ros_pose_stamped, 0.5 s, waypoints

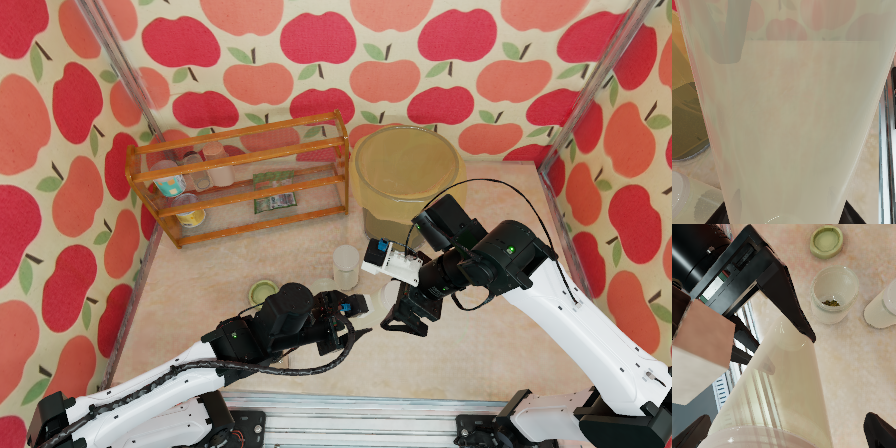R 170 -50 293, -1 55 -84, 94 -28 -19, 95. L 170 8 223, 36 -82 -46, -93 -29 -21, 54. Camera -97 33 919, 57 3 -82, 2 -100 -2
right_pose: {position: {x: 0.1699, y: -0.0499, z: 0.2934}, orientation: {x: -0.784, y: -0.551, z: -0.162, w: 0.236}}
right_gripper: {position: 0.0946}
left_pose: {position: {x: 0.1698, y: 0.0077, z: 0.2225}, orientation: {x: 0.654, y: -0.548, z: 0.467, w: 0.232}}
left_gripper: {position: 0.0539}

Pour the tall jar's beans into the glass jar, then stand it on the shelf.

right_pose: {position: {x: 0.1668, y: -0.0602, z: 0.3049}, orientation: {x: -0.782, y: -0.554, z: -0.157, w: 0.238}}
right_gripper: {position: 0.0959}
left_pose: {position: {x: 0.1717, y: 0.0187, z: 0.2016}, orientation: {x: 0.680, y: -0.551, z: 0.438, w: 0.206}}
left_gripper: {position: 0.0374}
